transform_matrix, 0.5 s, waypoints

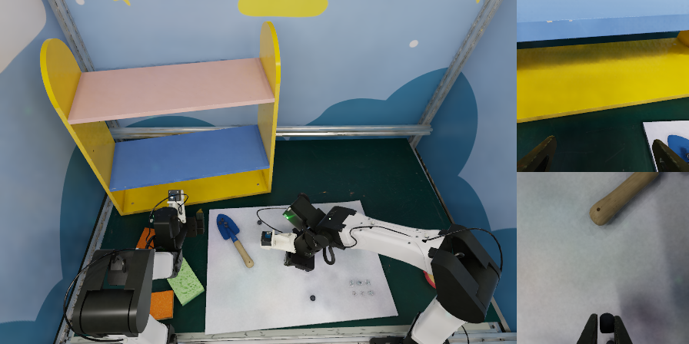R 225 -11 68, 5 36 -93, 99 -17 -2, 13. L 388 295 68, 89 -4 -46, -3 -100 3, 92. Camera -123 97 875, 64 -3 -77, -3 -100 2
right matrix: 0.165 0.985 0.046 0.225 0.916 -0.170 0.363 -0.011 0.366 -0.018 -0.931 0.068; gripper: 0.013
left matrix: 0.458 -0.029 0.889 0.388 0.009 -0.999 -0.038 0.295 0.889 0.026 -0.457 0.068; gripper: 0.092

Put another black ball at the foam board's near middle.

right matrix: 0.191 0.979 0.076 0.131 0.902 -0.205 0.380 -0.005 0.387 -0.003 -0.922 0.057; gripper: 0.009
left matrix: 0.457 -0.030 0.889 0.388 0.009 -0.999 -0.038 0.295 0.889 0.026 -0.457 0.068
